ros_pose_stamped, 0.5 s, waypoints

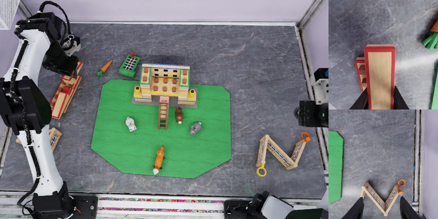R 267 -410 198, 41 0 -91, 0 -100 0, 52. L 458 349 62, -1 0 -100, -26 -96 0, 31. Camera -1 -28 863, 38 3 -93, 3 -100 -2
right_pose: {position: {x: 0.2674, y: -0.4105, z: 0.1976}, orientation: {x: -0.978, y: -0.003, z: -0.209, w: 0.000}}
right_gripper: {position: 0.0519}
left_pose: {position: {x: 0.4580, y: 0.3491, z: 0.0621}, orientation: {x: 0.991, y: -0.133, z: -0.004, w: 0.001}}
left_gripper: {position: 0.0309}

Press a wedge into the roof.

right_pose: {position: {x: 0.2675, y: -0.4105, z: 0.1977}, orientation: {x: -0.978, y: -0.003, z: -0.209, w: 0.000}}
right_gripper: {position: 0.0530}
left_pose: {position: {x: 0.4539, y: 0.3515, z: 0.0483}, orientation: {x: 0.992, y: -0.129, z: -0.004, w: -0.003}}
left_gripper: {position: 0.0000}
